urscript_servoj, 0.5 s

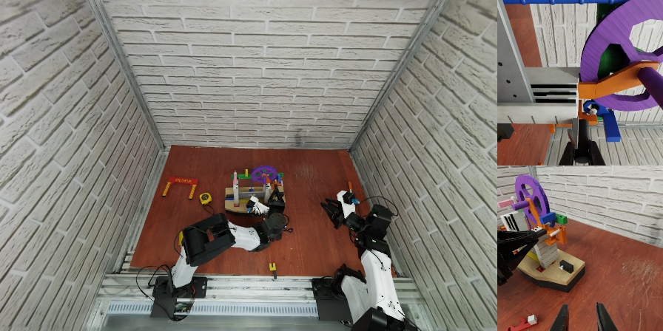R joints -23 44 24 -4 -60 -22, 266 -257 209, 75 63 -22, 64 -77 0, 24. L joints -65 115 57 58 -59 -89, 327 -67 184, 99 -12 -1, 1 -1 100, 13. Camera -107 56 915, 62 -1 -79, 1 -100 2
servoj([-0.3951, 0.7706, 0.4125, -0.0757, -1.0527, -0.3865]) # right
rq_move(188) # right
servoj([-1.1419, 2.0070, 0.9967, 1.0167, -1.0274, -1.5604]) # left
rq_move(220) # left

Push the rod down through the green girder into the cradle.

rq_move(190) # right
servoj([-1.1315, 2.0144, 1.0069, 1.0144, -1.0244, -1.5747]) # left
rq_move(255) # left
